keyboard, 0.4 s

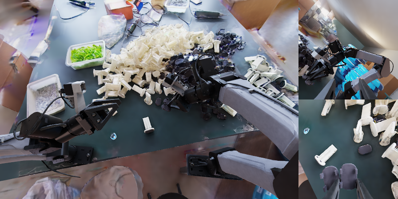R 71 508 266, -62 77 15, 48 22 85, 29. L -116 335 173, 89 -28 36, 8 -68 -73, 39. Camera 628, -4 87 49, 100 5 0

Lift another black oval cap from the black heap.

R> a11 r40 s12 k3 j11 x11 L> d12 f10 w4 x1
